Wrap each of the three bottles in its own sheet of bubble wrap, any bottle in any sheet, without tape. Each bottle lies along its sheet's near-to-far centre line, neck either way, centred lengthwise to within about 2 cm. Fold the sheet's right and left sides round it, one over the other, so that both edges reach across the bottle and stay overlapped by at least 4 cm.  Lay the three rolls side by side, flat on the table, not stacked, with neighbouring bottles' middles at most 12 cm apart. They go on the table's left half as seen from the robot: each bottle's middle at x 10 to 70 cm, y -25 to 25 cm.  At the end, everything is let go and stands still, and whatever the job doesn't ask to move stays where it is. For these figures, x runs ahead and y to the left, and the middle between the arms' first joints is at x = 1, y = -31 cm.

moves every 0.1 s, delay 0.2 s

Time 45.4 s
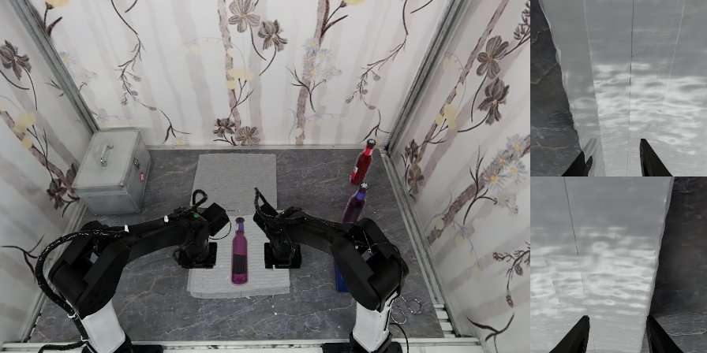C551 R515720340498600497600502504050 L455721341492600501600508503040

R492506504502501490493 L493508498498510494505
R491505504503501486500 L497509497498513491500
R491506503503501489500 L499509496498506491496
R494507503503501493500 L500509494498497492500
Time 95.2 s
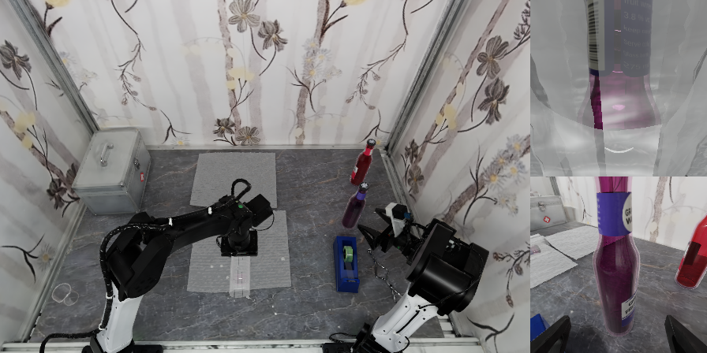C551 R582698371434518573575501567086 L485718349499600502600501504055

L500468498
L498479497
L497482497
L499482499
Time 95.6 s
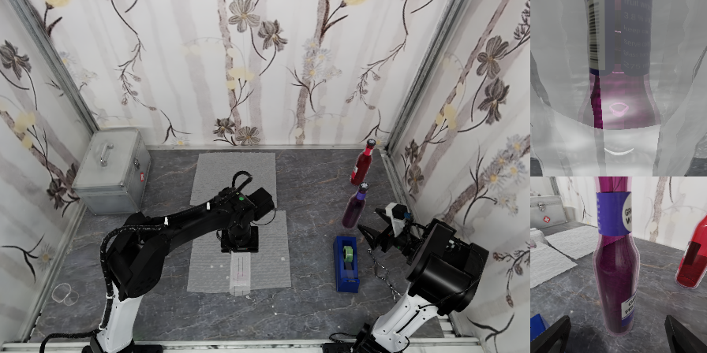C551 R582698371434518573575501567086 L486712348498600498600502504055

L500482501503500498490
L501482501503500498490
L502483502503500497490
L503484503503500497490
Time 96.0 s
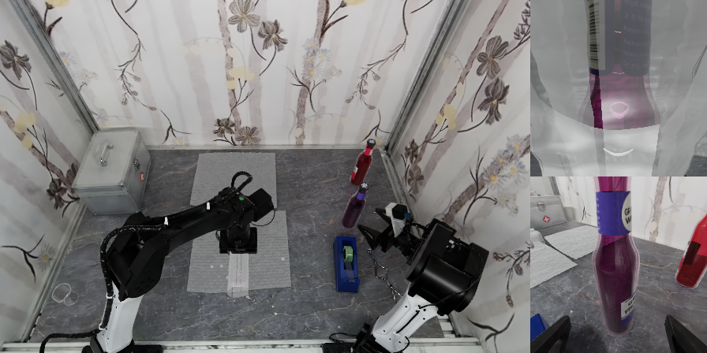C551 R582698371435518573575501566086 L484712347496600497600504504055

L503489502502500497490
L502496501
hold
L500504500
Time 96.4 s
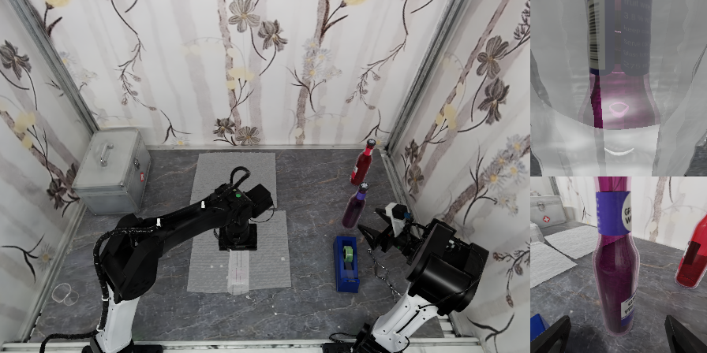C551 R582698371435518573575501566086 L485707348499600500600501504055

L500504500
L485504499
L469505499499502501490
L456504498
L465501501
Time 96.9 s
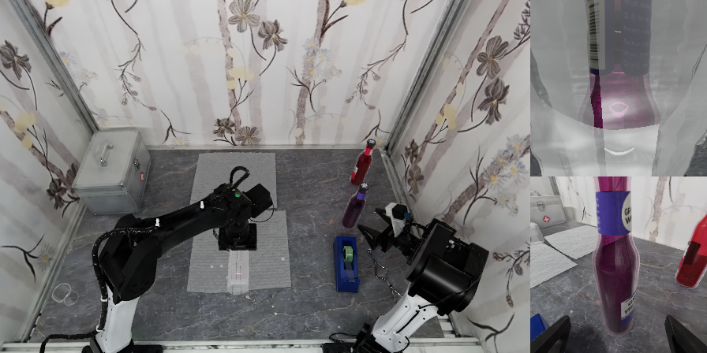C551 R582698371435518573575501566086 L484707347500600499600500503055

L467500502500503499490
L467502502500504499490
L458505498498505500490
L467505499498504501490
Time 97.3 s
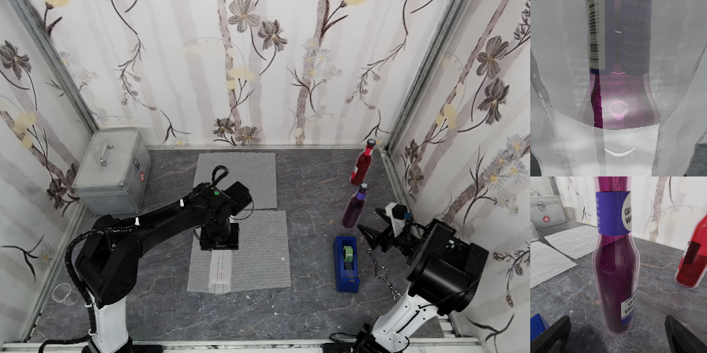C551 R582698371435518573575501566086 L472707347500600498600501504055

L467504500499504500490
L466505499499505500490
L457505496498505500490
L466505497498504501490
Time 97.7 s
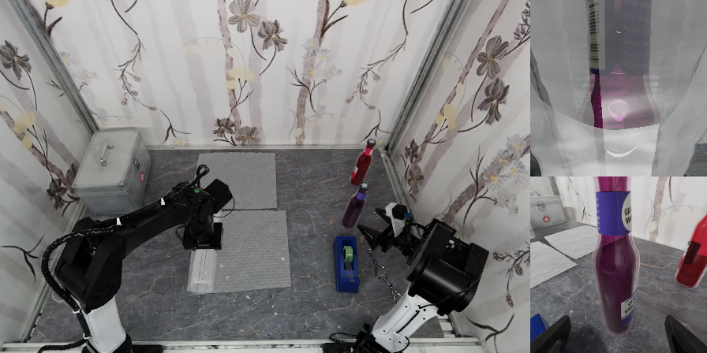C551 R582698371435518573575501566086 L461707347500600497600500502055

L466505498499504501490
L465506497498505501490
L457507495498506501490
L466506496498504501490
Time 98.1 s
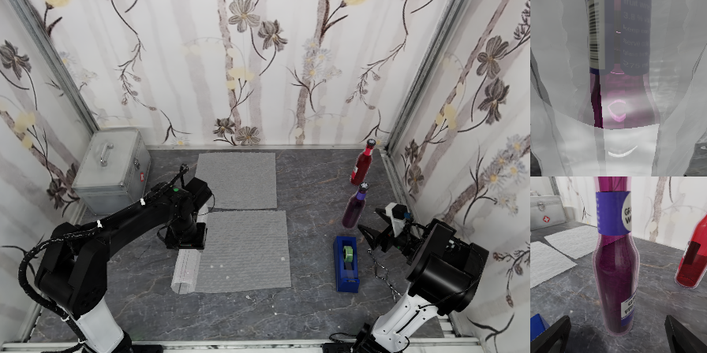C551 R582698371435518573575501566086 L449707347500600496600500500055

L466506496498504501490
L464507497499504501490
L457508496498504501490
L466507496498502501490
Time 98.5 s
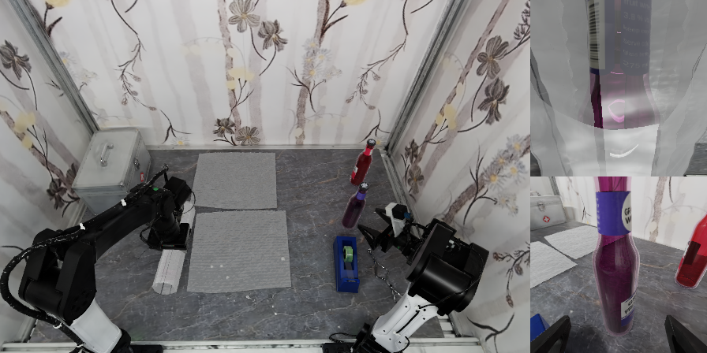C551 R582698371435518573575501566086 L438707347500600496600500498055

L466507497
L465508497500503501490
L458509496
L466508497
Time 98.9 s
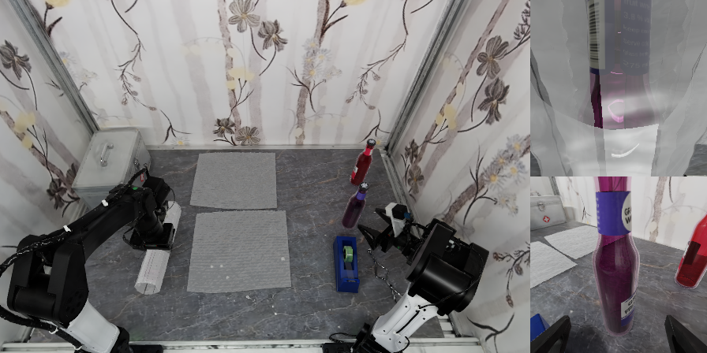C551 R582698371435518573575501566086 L426707347500600496600500499055

L467508499500502501490
L465509499501502501490
L460510498
L467509498
